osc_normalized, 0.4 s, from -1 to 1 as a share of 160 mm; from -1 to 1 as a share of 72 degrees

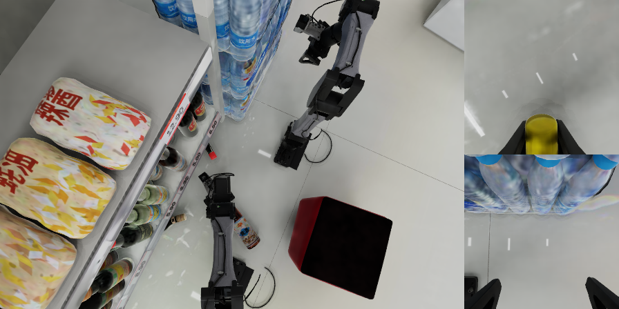R 112 -600 221, 46 -3 -89, 2 -100 5, 92. L 190 17 32, 26 -13 -96, -47 -88 -1, 30. Camera 128 4 957, 8 -17 -98, -90 -43 0

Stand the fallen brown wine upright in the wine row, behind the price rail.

[0.000, 0.000, 0.000, 0.000, 0.000, 0.000, -1.00, 0.057, -0.016, 0.488, -0.125, -0.202, 0.024, 1.00]
